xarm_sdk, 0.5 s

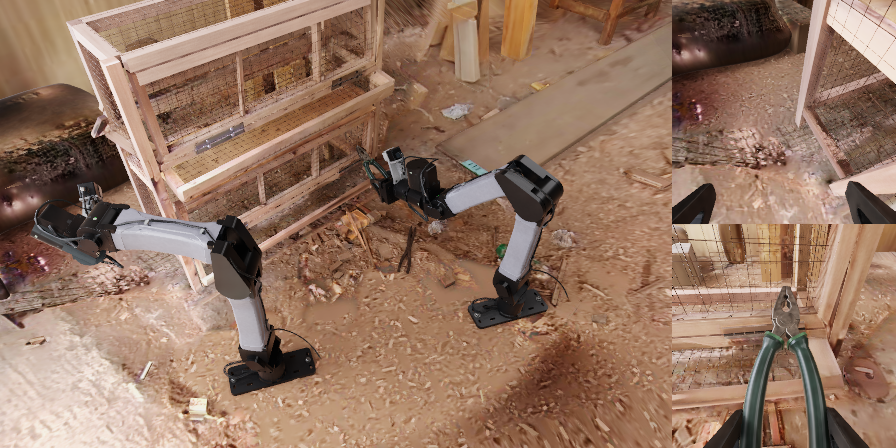R 412 -104 159, 91 30 -29, 32 -95 1, 55. L 267 589 300, 83 1 -55, 2 -100 2, 92. Camera -607 329 1102, 67 -20 -72, -28 -96 0
right.set_servo_cartesian([411.9, -103.6, 159.5, 177.8, -73.4, 20.7])
right.set_gripper_position(510)
left.set_servo_cartesian([267.0, 588.8, 300.3, 178.3, -56.5, 2.6])
left.set_gripper_position(850)

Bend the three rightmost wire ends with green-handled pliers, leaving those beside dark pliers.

right.set_servo_cartesian([409.0, -105.6, 150.0, 177.1, -71.9, 20.8])
right.set_gripper_position(131)
left.set_servo_cartesian([267.1, 588.7, 300.5, 178.3, -56.6, 2.6])
